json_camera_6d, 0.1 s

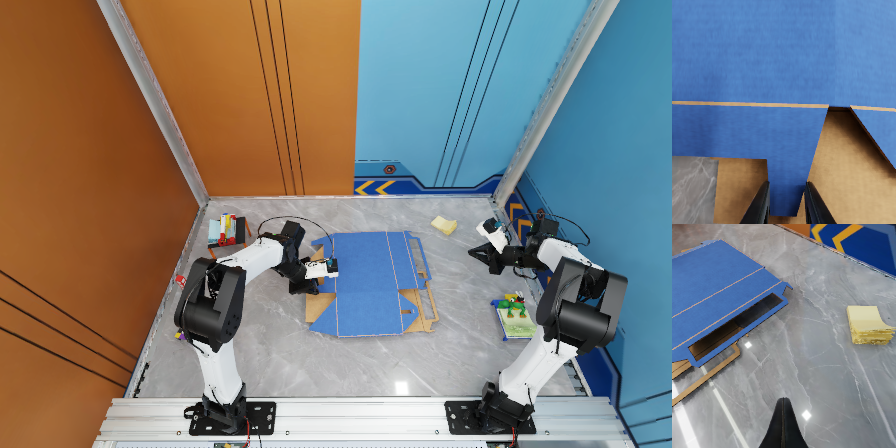R 409 86 931, -65 -1 76, 65 -53 54, 0. L -62 192 932, 47 58 67, 5 73 -68, 25. Camera 875, -1 -65 -76
{"right": {"position": [0.409, 0.086, 0.931], "rotation": [-0.402, -0.845, -0.352, 0.650, -0.534, 0.541], "gripper": 0.000}, "left": {"position": [-0.062, 0.192, 0.932], "rotation": [0.883, -0.348, -0.315, 0.048, 0.735, -0.677], "gripper": 0.025}}

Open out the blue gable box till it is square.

{"right": {"position": [0.380, 0.077, 0.950], "rotation": [-0.396, -0.786, -0.476, 0.515, -0.619, 0.593], "gripper": 0.000}, "left": {"position": [-0.061, 0.182, 0.928], "rotation": [0.879, -0.341, -0.333, 0.048, 0.758, -0.650], "gripper": 0.015}}
